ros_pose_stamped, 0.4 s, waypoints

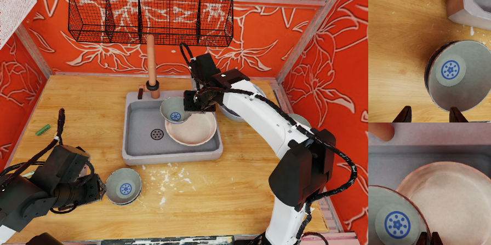R 433 -76 166, 39 24 -89, 12 -97 -20, 6. L 162 204 125, 29 -21 -93, 18 -95 27, 39. Camera 0 0 717, 56 -7 -83, -3 -100 7
right_pose: {position: {x: 0.4327, y: -0.0758, z: 0.1663}, orientation: {x: -0.971, y: -0.040, z: -0.206, w: 0.113}}
right_gripper: {position: 0.0063}
left_pose: {position: {x: 0.1619, y: 0.2041, z: 0.1251}, orientation: {x: 0.977, y: 0.109, z: 0.134, w: 0.124}}
left_gripper: {position: 0.0387}

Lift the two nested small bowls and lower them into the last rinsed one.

right_pose: {position: {x: 0.4328, y: -0.0191, z: 0.1803}, orientation: {x: -0.957, y: -0.117, z: -0.210, w: 0.161}}
right_gripper: {position: 0.0000}
left_pose: {position: {x: 0.1689, y: 0.2018, z: 0.1032}, orientation: {x: 0.977, y: 0.109, z: 0.137, w: 0.126}}
left_gripper: {position: 0.0381}
